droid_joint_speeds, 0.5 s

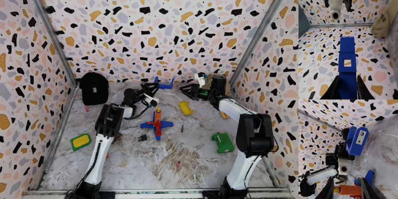R joints 3 110 78 5 -58 39, 488 -144 217, 44 87 -23, 34 -40 -85, 43. L joints -18 150 101 70 45 76, 562 -5 174, 41 -88 26, 11 -23 -97, 28. Camera -139 70 867, 65 -3 -76, -2 -100 3

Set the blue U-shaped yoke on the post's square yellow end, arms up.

[0.02, 0.26, 0.19, 0.07, -0.07, 0.36, 0.53, 0.00, 0.00, 0.00, 0.00, 0.00, 0.00, 0.84]
